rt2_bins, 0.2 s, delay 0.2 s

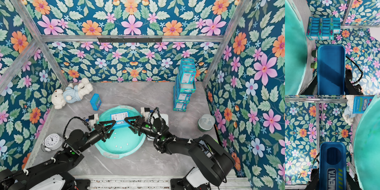R 267 16 219, 38 92 0, 1 0 -100, 33. L 252 79 220, 62 -78 0, 0 0 100, 33. Camera -112 -61 905, 63 -1 -78, -1 -100 0

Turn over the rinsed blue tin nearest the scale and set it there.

0 128 128 128 128 128 128 186 128 129 128 129 128 128 65
